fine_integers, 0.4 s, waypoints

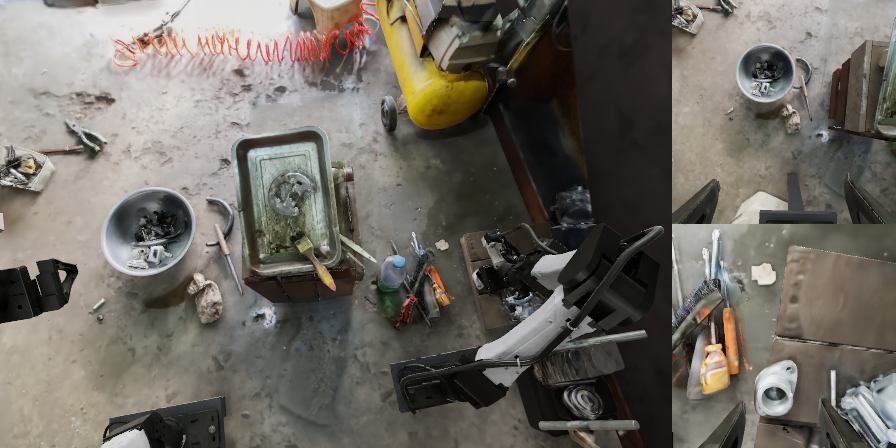R 226 -511 170, 29 3 -96, 12 -99 1, 50. L 275 338 643, 48 1 -88, 0 -100 -1, 92. Camera 109 -66 1156, 31 -6 -95, -18 -98 0
22596,-51078,17029,-30896,-1890,-4620,5037,27454,33817,64258,-30329,-1,-7770,9180

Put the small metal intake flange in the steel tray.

21964,-50158,13877,-30677,-1564,-4676,4998,27463,33812,64283,-30328,-3,-7791,9180
